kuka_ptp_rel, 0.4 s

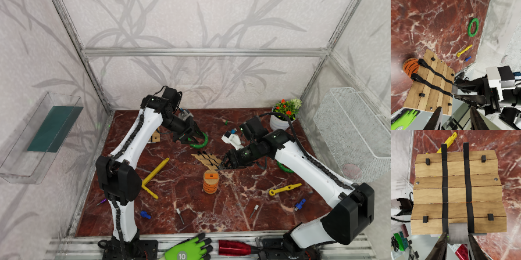R joints 29 87 78 -59 -34 18, 246 -54 205, 0 65 -76, 34 -72 -61, 23. L joints -21 111 117 -80 47 -31, 332 41 266, -10 -75 -65, 10 -66 75, 33. Camera -124 66 885, 63 -1 -78, -1 -100 1

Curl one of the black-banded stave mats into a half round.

R: PTP_REL {A1 0.02, A2 0.21, A3 0.44, A4 -0.35, A5 0.17, A6 -0.03}
R: GRIP(0.0)
L: PTP_REL {A1 0.00, A2 0.00, A3 0.00, A4 -0.14, A5 0.00, A6 0.00}
L: GRIP(33.7)
